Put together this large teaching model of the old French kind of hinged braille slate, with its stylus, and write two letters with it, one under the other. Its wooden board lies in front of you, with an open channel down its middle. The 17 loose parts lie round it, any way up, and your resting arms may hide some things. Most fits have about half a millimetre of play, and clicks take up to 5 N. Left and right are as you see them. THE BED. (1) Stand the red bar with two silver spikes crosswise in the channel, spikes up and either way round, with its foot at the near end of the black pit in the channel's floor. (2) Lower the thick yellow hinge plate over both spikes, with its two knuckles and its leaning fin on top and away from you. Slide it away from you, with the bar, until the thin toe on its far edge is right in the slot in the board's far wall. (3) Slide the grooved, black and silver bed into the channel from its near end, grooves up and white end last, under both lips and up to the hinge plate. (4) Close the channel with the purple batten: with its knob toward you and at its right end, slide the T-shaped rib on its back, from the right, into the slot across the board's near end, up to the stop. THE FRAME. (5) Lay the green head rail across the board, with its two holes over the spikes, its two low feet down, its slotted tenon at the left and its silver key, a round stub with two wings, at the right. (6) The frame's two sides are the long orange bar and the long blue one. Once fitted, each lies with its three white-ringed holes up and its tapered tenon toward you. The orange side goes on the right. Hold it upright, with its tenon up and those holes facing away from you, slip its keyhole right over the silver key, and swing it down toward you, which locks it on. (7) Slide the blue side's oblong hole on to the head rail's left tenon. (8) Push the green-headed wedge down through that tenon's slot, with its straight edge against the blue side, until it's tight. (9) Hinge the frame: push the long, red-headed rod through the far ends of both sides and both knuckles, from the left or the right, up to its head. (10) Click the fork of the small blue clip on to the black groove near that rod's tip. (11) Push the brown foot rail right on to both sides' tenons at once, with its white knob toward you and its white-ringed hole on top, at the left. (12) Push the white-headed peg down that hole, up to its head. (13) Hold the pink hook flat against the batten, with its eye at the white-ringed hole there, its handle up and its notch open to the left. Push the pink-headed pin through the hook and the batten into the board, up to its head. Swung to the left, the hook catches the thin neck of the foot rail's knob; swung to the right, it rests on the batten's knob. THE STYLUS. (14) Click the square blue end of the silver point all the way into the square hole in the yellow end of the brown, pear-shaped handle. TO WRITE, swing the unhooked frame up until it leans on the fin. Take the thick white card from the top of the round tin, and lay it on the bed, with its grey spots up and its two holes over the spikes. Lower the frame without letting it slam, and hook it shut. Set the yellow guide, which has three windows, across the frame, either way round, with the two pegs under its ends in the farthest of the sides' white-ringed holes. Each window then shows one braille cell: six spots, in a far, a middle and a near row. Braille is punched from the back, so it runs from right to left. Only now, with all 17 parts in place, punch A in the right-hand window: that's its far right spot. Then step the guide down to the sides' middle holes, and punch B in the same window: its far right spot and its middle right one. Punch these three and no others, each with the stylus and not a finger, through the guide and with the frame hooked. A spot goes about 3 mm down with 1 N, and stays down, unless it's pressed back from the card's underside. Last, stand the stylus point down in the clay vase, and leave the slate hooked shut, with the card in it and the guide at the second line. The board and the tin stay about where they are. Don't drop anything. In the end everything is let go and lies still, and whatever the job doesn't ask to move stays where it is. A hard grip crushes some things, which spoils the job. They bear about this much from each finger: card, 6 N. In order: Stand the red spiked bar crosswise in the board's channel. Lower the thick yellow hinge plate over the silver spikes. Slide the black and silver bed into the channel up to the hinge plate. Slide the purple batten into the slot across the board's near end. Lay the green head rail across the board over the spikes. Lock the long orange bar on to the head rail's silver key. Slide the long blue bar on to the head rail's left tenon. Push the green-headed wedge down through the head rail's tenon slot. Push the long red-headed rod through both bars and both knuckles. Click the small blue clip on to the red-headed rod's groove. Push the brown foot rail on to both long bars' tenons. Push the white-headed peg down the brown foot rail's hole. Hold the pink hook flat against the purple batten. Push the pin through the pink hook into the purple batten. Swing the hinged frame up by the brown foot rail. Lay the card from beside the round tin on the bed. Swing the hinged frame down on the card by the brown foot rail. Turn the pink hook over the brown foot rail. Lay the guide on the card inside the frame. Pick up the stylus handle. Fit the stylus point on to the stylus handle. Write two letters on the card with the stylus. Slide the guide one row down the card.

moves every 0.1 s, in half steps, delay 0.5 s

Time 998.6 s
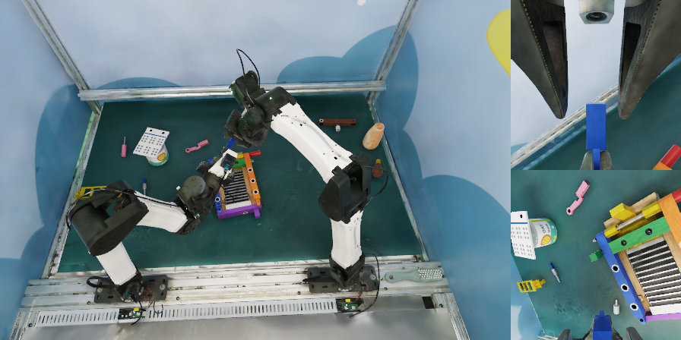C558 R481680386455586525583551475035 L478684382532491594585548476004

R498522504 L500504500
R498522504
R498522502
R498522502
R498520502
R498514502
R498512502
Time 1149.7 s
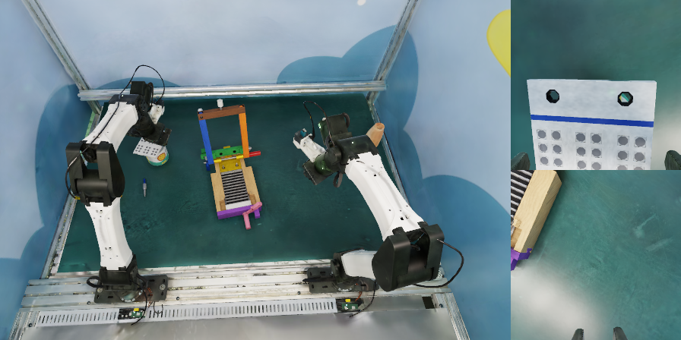C558 R537695367474590534580500561019 L410713413492596528596515476090

L495518507494502481500
L501514506494504483500
L504512504494504485500
L509510505495504489500
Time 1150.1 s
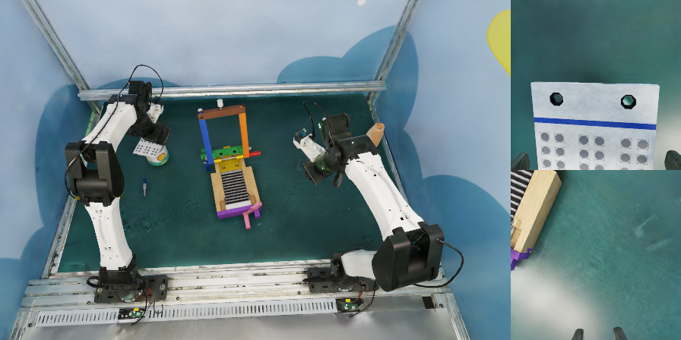C558 R537695367474590534580500561019 L409713413494596528596513477090

L511510505497504492500
L506512503497504494500
L504512504
L502512504
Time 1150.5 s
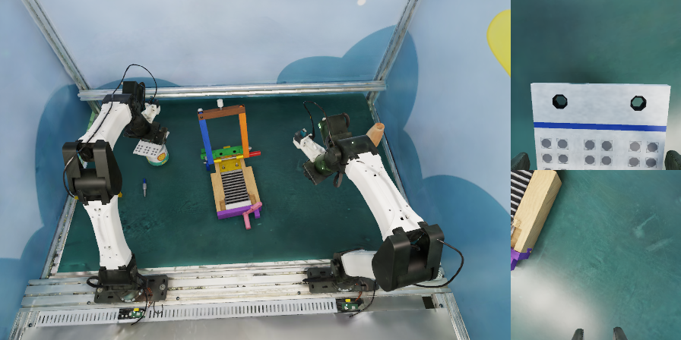C558 R537695367474590534580500561019 L408715414502596526597504477090

L500512504
L500512504
L500512504
L500512504
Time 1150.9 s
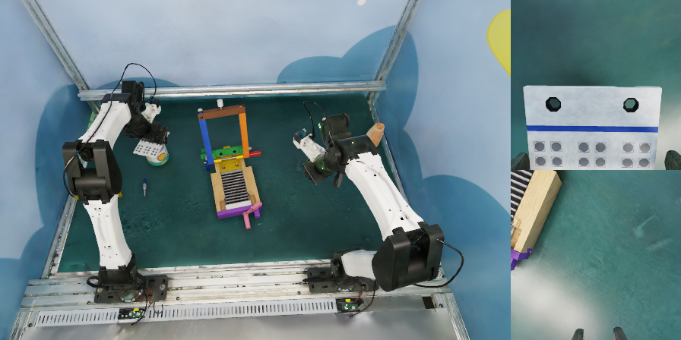C558 R537695367474590534580500561019 L410715414506596526597501476090

L500512502
L498510504
L498506502
L498504502
L498504502
L498506502
L498504502
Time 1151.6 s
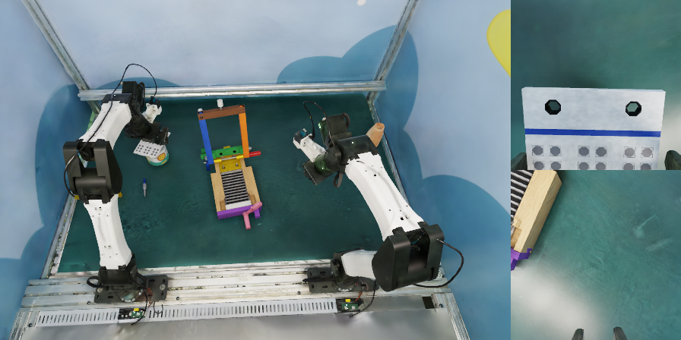C558 R537695367474590534580500561019 L410716414507597525597500476090

L498504502
L498504502
L498506502
L498504502
L498504502
L498504502
L498504502
L498504502
L498504502
L498504502
L498504502
L498504502
L498504500
L500504500
L500504500
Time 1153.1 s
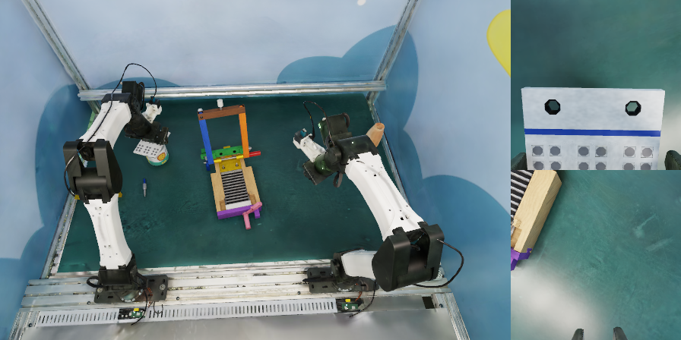C558 R537695367474590534580500561019 L410716414507597525597499475090

L500504500500498502493
L500504500500498502493
L500504500
L502504500
L502504500
L502504500
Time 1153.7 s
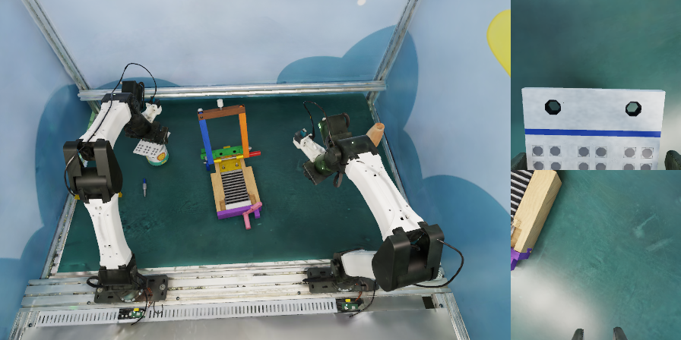C558 R537695367474590534580500561018 L410716414507597525597499475089

L502504500
L502504500
L502504500
L502504500
L500504500
L498504500
L498504498
L498504498
L498504498
L500504498
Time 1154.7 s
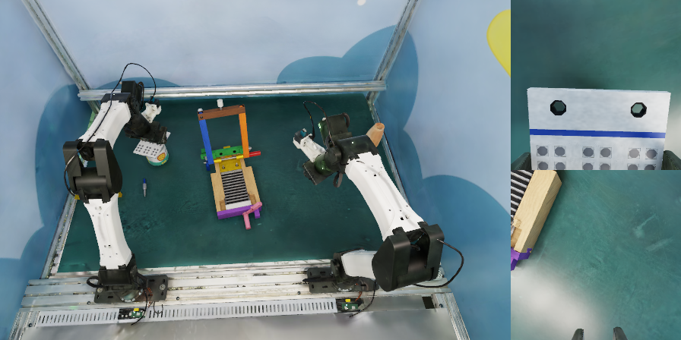C558 R537695367474590534580500561018 L409716414507597525597499475084

L500504498
L498504498
L498504498
L500504498
L500504498
L498504498
L498504498
L498504498
L500504498
L500504498
L500504498
L500504498
L500504498
L500498498
L500492498
L500478498
L500466496
L500460496
L500458498
L500466498
L500474498
L500480498
L500480498
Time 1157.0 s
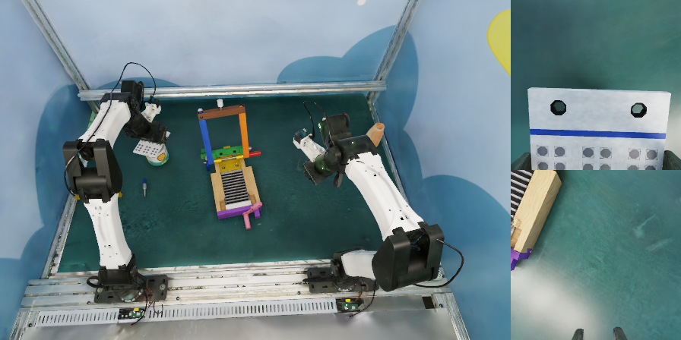C558 R537695367474590534580500561018 L409715414507597525597499476084

L500480500
L500478502
L500478502
L500478502
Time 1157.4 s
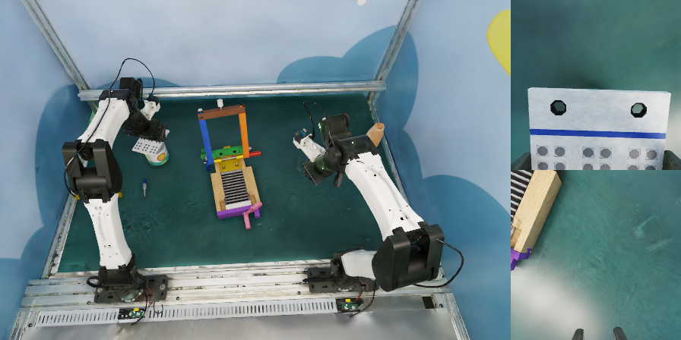C558 R537695367474590534580500561018 L409712414507597525597499476084

L500478502
L500478502
L500482500
L500490498
L500496496
L500496498
L500494500
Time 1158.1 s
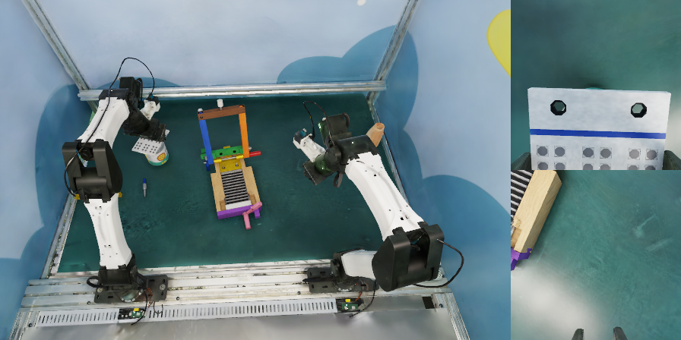C558 R537694367474590534580500561018 L409712414507597525597499476084

L500496500
L500496500
L500494500
L500494500
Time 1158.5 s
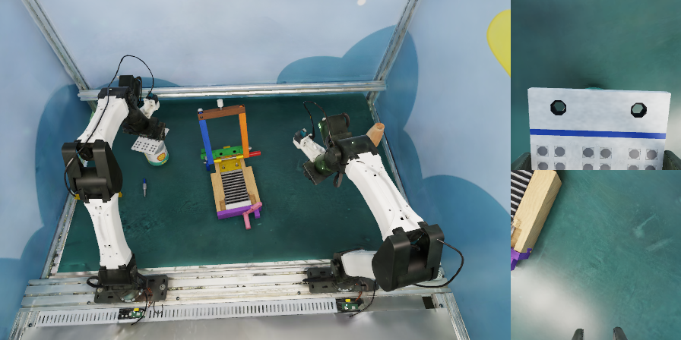C558 R537694367474590534580500561018 L409711414507597524597499476084

L500494500
L500494500
L500496500
L500494500
L500496500
L500496500
L504466485506500499500
L509436471510500499500
L521414433508498499500
L533394402506496499500
L552390371502490500500
L564398356498486500500
L578422350494476499500
L584440352490468499500
L598470370490456501500
L604492390490448501500
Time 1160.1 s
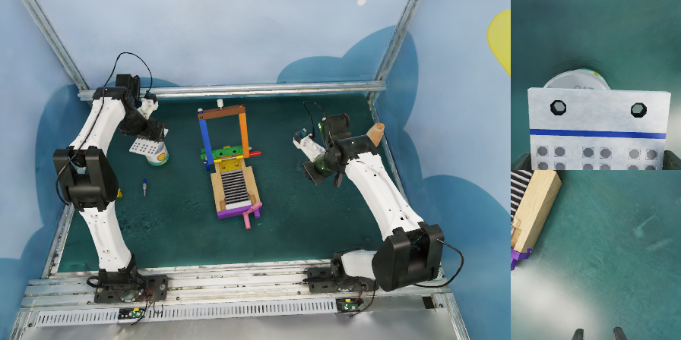C558 R537694367474590534580500561018 L413701405507596526597499477084

L617534433492442503500
L621566468496438504500
L622588511502440504500
L625604540508446501500
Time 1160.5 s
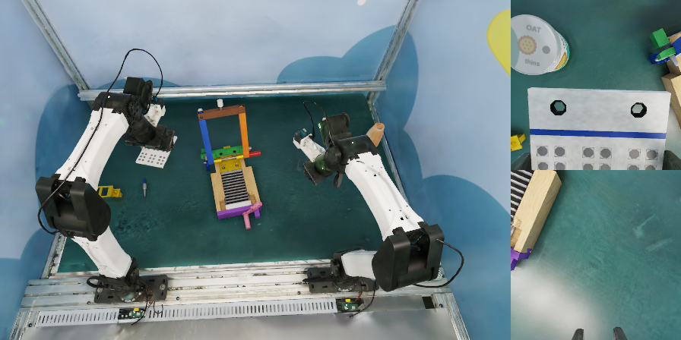C558 R537694367474590534580500561018 L428686384506596526599499483084

L618604565512454501500
L616590582518462496500
L596572584519472494500
L572566572516480496500
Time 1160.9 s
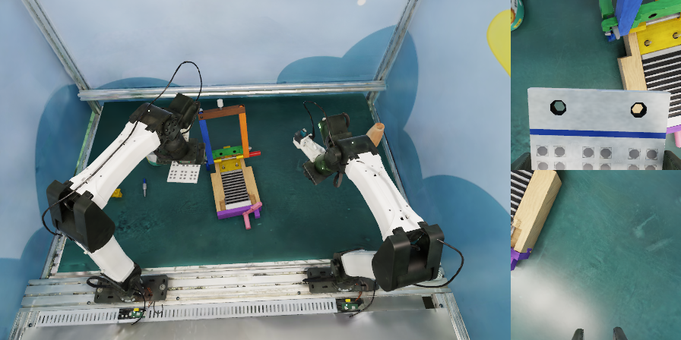C558 R537694367474590534580500561018 L452690372501597523600499501084

L538550548512486499500
L518536532508490501500
L502524514506494503500
L497518508504498504500
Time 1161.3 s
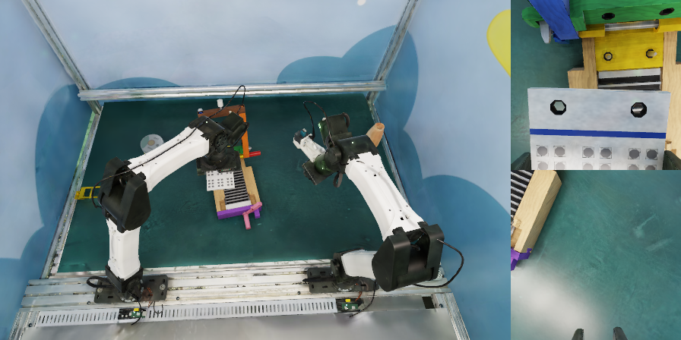C558 R537694367474590534580500561018 L473709379495597523598501519084

L492516503503498506500
L490520499501498508500
L488520497499500508500
L487520495499500508500
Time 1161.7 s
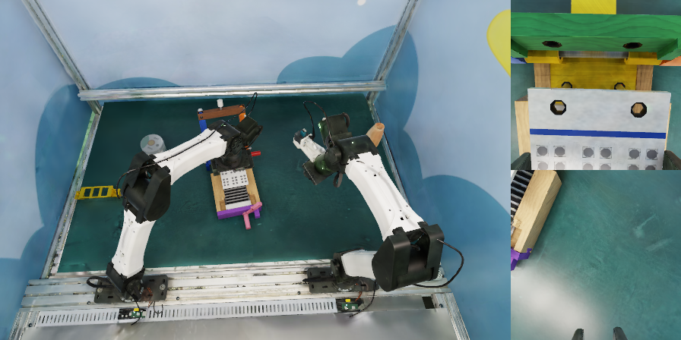C558 R537694367474590534580500561018 L480718385495597525597498526084

L487518495499500508500
L487518495499500508500
L487518495499500508500
L487518495499500508500
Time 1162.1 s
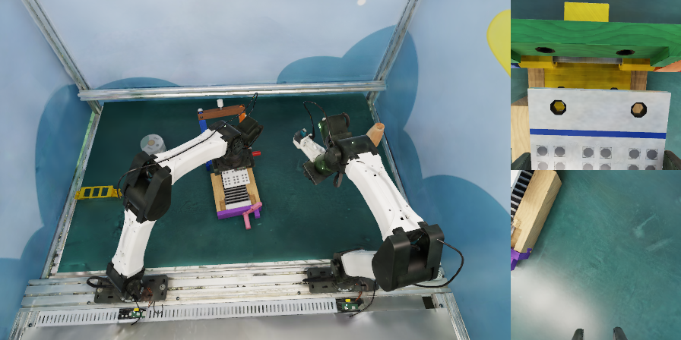C558 R537694367474590534580500561018 L481718386496596527596497526084

L487518495499500508500
L487516495499500506500
L492510497
L496504500
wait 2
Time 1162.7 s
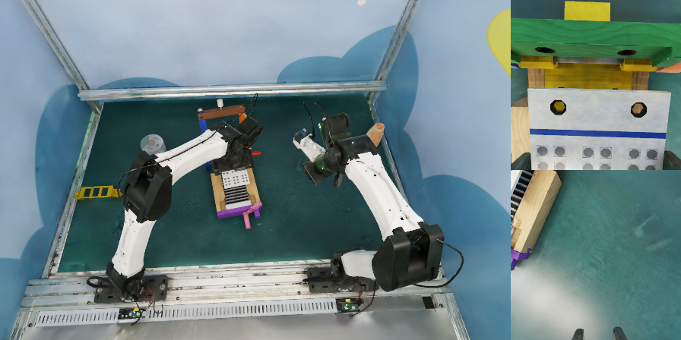C558 R537694367474590534580500561018 L480719386495596527596498526084

L498502502
L496504502
L496508502
L494512503
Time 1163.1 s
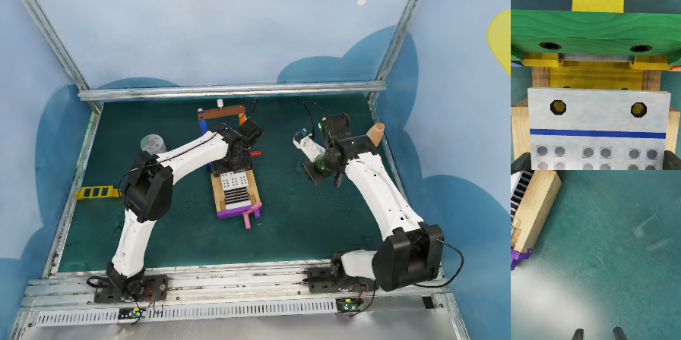C558 R537694367474590534580500561018 L479720386493596526596500526084

L492512501
L494510503500498500500
L494508503
L496504502
L496502500
L496502500
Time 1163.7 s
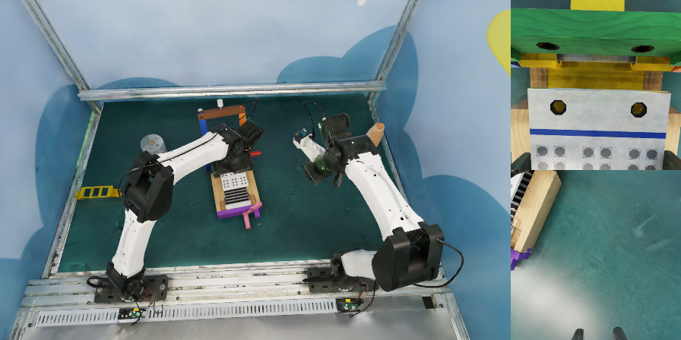C558 R537694367474590534580500561018 L479721386493596526596500526084

L496502500
L496502500
L496502500
L496502500
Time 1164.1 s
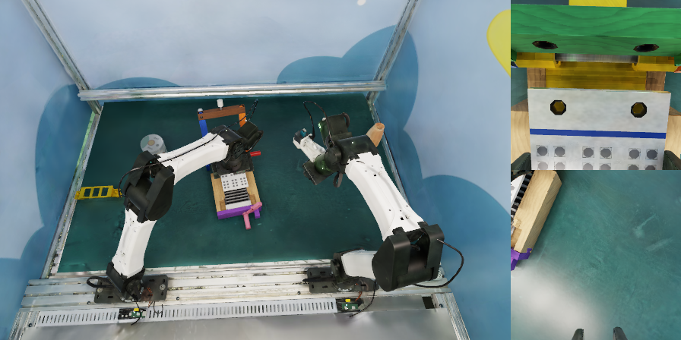C558 R537694367474590534580500561018 L479722386493596527596500526084

L496502500
hold
L496500500
L496500500
hold
hold
L496500500
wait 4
L496502500
L496506502
L496510500
L498514502
L500516502500500500500
L500510502
L500512500
L500518498
L500520498498500500500
